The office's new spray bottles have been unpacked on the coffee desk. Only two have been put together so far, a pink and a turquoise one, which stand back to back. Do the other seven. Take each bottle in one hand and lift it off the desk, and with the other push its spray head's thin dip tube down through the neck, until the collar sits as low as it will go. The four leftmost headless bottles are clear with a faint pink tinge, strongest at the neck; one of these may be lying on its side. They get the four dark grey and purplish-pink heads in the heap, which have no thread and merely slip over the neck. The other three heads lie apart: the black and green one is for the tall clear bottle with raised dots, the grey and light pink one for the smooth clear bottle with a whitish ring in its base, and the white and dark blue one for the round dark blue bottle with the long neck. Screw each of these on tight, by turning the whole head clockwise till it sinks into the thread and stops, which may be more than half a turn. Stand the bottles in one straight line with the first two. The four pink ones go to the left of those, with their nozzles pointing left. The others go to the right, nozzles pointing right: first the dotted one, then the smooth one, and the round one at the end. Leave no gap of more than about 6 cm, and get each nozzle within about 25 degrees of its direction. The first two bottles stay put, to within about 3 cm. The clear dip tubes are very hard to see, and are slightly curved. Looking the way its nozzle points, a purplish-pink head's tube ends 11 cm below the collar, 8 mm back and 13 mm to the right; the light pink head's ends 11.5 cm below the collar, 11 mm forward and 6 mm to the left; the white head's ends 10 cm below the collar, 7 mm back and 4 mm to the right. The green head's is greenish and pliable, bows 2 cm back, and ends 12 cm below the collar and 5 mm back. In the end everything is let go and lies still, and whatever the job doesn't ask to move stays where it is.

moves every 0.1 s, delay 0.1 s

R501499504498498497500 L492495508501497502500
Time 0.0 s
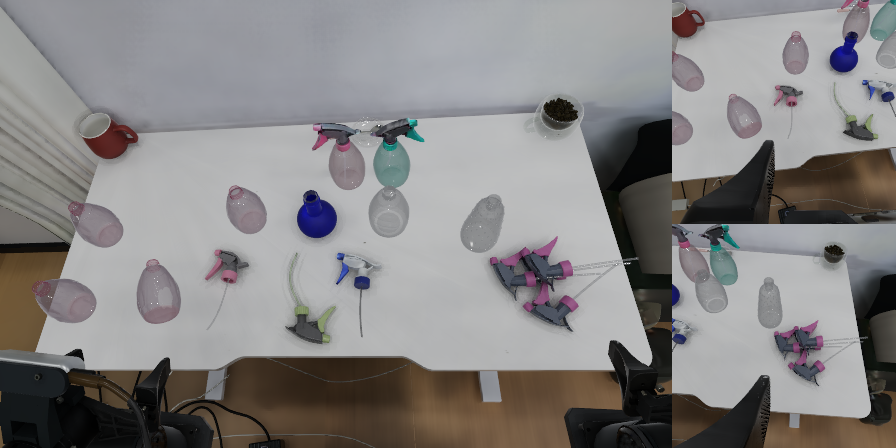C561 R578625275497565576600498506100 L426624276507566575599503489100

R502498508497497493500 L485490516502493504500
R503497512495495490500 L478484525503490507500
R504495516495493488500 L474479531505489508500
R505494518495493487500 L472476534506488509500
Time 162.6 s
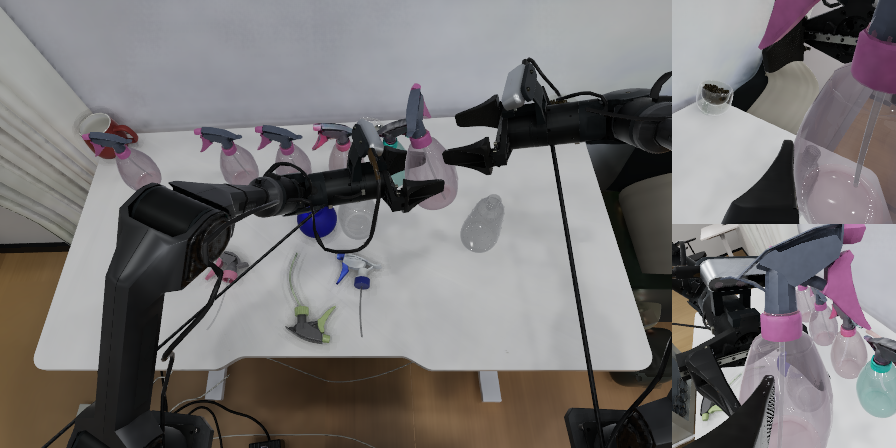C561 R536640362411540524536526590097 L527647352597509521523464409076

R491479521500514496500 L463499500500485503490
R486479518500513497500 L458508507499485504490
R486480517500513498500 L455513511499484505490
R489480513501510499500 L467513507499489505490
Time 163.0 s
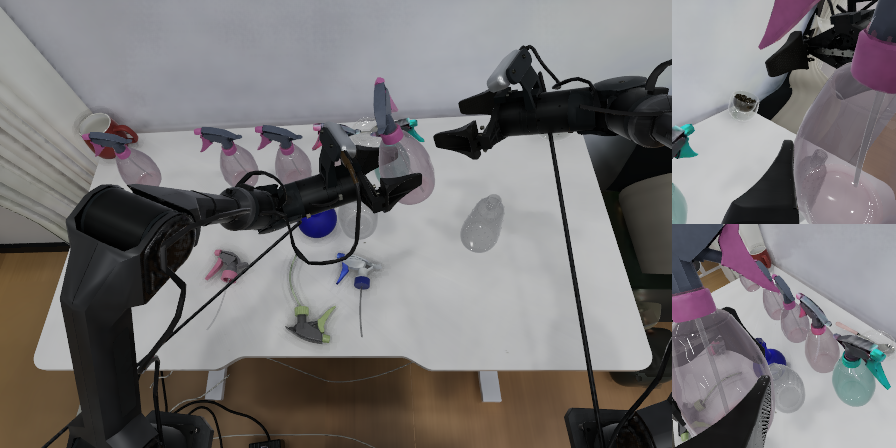C561 R535639368419547535551527581099 L515642352593509536537466414076

R490482511501510500500 L469514507499489505490
R489483511501512500500 L465516509498488505490
R488484511500513500500 L460518510498487506490
R489482510501511501500 L467518508498489505490
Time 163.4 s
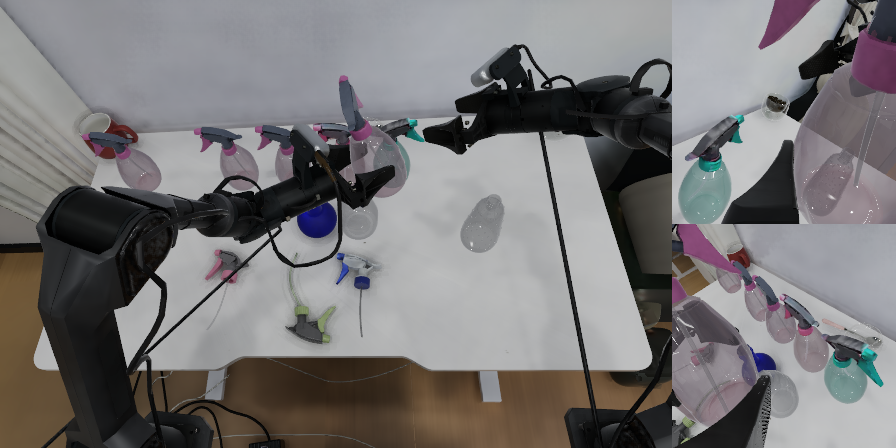C561 R532640371426552542561528574099 L504642356586511549550467420076

R490483509501511501500 L467518508498489506490
R490484509500512501500 L464519508498488506490
R489485510500514501500 L460521508497487506490
R491483508501511501500 L467520506497490506490
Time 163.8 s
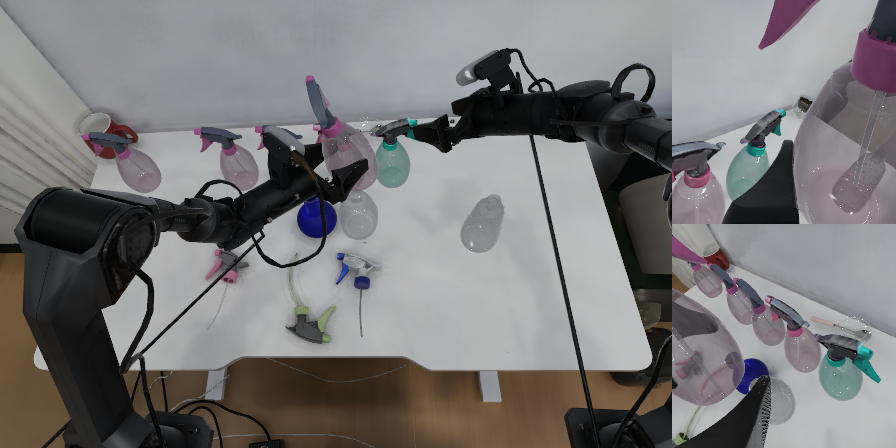C561 R530642372432556548570529565099 L493644361578513561562470427076

R492484507501512501500 L467520506497490506490
R492485506501512501500 L465520506497490506490
R491487506500514501500 L460523507497488507490
R492485506501511502500 L468521504496490506490
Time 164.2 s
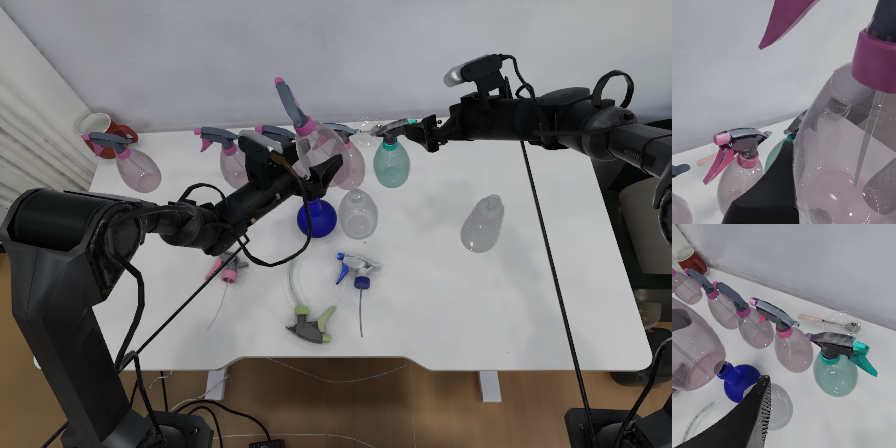C561 R528644373440559554578529555099 L481647365569516570572472436076

R494486505501512502500 L467522504496490506490
R495487504501513501500 L464523504496490506490
R494488503501514500500 L460525505496489507490
R494486503501511501500 L468523502495491506490
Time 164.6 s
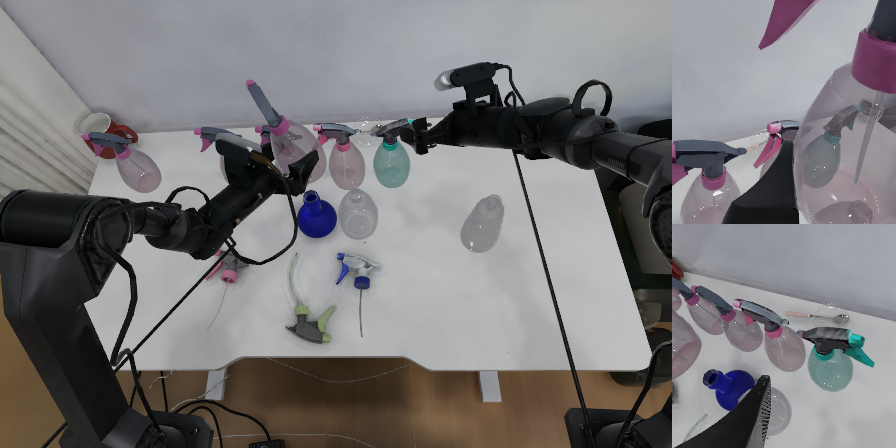C561 R527647373449563559585528544099 L469649369559518579580475446076

R496487502502511501500 L468525501495491506490
R497489500502512501500 L465529501494490506490
R497491499501514500500 L460531502494488507490
R497488501502511500500 L468529501493491505490
